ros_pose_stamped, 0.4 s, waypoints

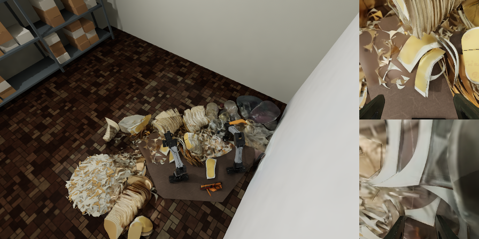R 368 -295 18, -10 8 -99, 81 -57 -13, 41. L 274 360 321, 48 1 -88, 1 -100 -1, 92. Camera -552 382 1973, 55 -8 -83, -15 -99 0
right_pose: {position: {x: 0.3684, y: -0.2949, z: 0.0183}, orientation: {x: -0.886, y: -0.459, z: 0.027, w: 0.061}}
right_gripper: {position: 0.0415}
left_pose: {position: {x: 0.2742, y: 0.3597, z: 0.3209}, orientation: {x: -0.969, y: -0.005, z: -0.247, w: 0.005}}
left_gripper: {position: 0.0921}

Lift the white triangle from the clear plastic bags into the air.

right_pose: {position: {x: 0.3710, y: -0.2963, z: 0.0523}, orientation: {x: -0.888, y: -0.456, z: 0.018, w: 0.049}}
right_gripper: {position: 0.0367}
left_pose: {position: {x: 0.2743, y: 0.3596, z: 0.3210}, orientation: {x: -0.969, y: -0.005, z: -0.247, w: 0.005}}
left_gripper: {position: 0.0922}
